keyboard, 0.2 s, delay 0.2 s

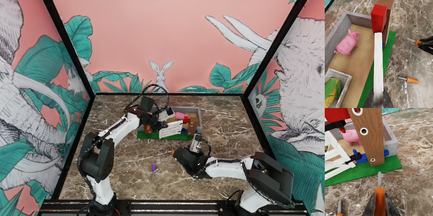R 165 802 393, 16 50 85, 96 12 -25, 14. L 24 734 481, 69 70 20, 27 0 -96, 12. Camera 884, 0 77 64, 100 -1 0

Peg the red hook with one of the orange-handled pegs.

R> d2 r23 w12 i1 q3 j5 x14 L> x12
